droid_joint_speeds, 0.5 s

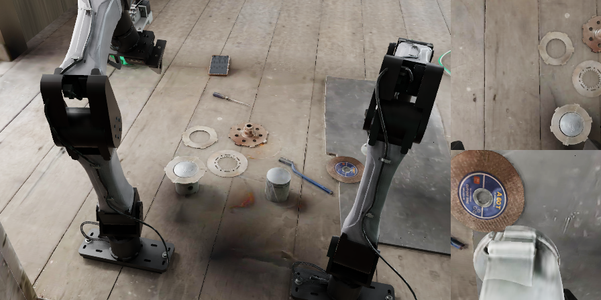R joints -11 109 94 -77 1 -21, 343 -296 113, -5 0 -100, 17 -98 -1, 47. L joints 12 77 98 -83 6 11, 279 272 299, 46 0 -89, 0 -100 -1, 92. Camera -506 -101 787, 74 16 -66, 22 -98 0

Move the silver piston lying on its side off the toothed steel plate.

[-0.21, 0.14, -0.05, 0.19, 0.00, -0.03, 0.61, 0.00, 0.00, 0.00, 0.00, 0.00, 0.00, 0.00]
